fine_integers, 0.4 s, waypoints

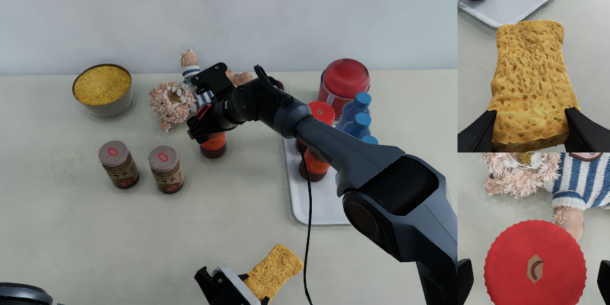R 476 55 124, 47 34 -81, 59 -80 0, 93. L 135 -26 75, 57 -64 -52, -75 -66 -1, 44. Camera 12 24 702, 55 0 -84, -1 -100 0
47576,5460,12448,-26824,-8831,-8579,9305,13460,-2601,7530,22199,-10041,12588,4437

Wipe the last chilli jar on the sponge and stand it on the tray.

48066,5959,12695,-26685,-8789,-8854,9374,13470,-2603,7529,22201,-10017,12587,0
